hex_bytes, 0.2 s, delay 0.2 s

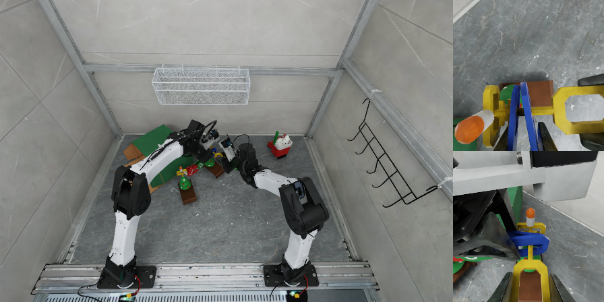R -13 719 577, -68 37 63, 68 1 73, 35. L -68 736 594, 40 83 38, 69 -1 -73, 25. Camera 876, 2 76 65, 100 -2 0

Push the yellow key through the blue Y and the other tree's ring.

815800820800800800FFF7F77F77FD8107F47FEDF5
